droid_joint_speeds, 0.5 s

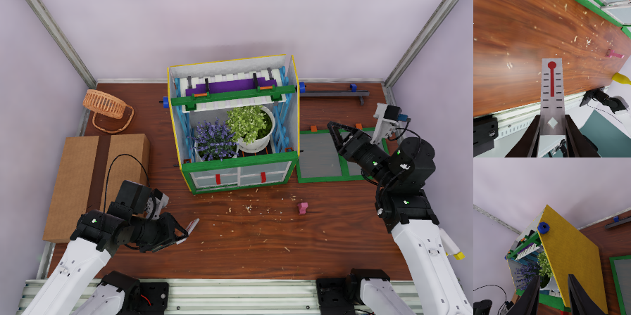R joints -4 60 44 5 -35 43, 354 -226 297, 83 53 -16, 25 -61 -75, 35. L joints -19 55 42 -62 32 -39, 138 161 125, 2 -57 -82, 25 -80 55, 30. Camera 9 11 875, 42 0 -91, -2 -100 -1

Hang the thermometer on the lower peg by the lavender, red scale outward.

[0.57, -0.53, -0.45, -0.02, 0.91, -0.44, 0.63, 0.35, 0.26, 0.20, -0.25, 0.07, -0.21, 1.00]
